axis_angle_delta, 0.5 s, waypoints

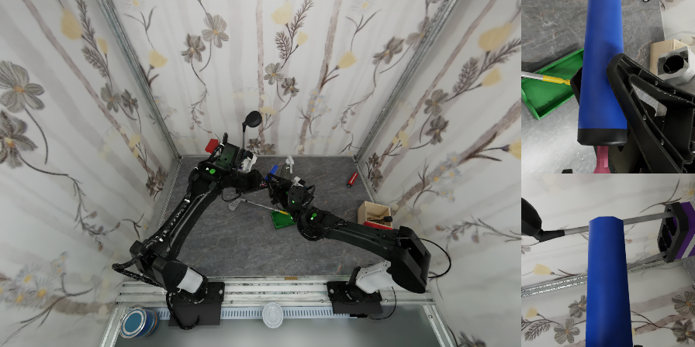R 343 26 306, 88 47 -8, -16 12 -98, 24. L 294 55 322, 26 -69 -67, -21 -72 66, 34. Camera -112 73 897, 63 -2 -78, -1 -100 1

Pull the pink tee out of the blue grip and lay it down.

right position: 0.0 0.0 0.1; rotation: -0.78 0.49 0.40 0.4; gripper: 0.0
left position: 0.7 -0.3 -0.3; rotation: -0.60 -0.78 0.15 1.1; gripper: 3.4
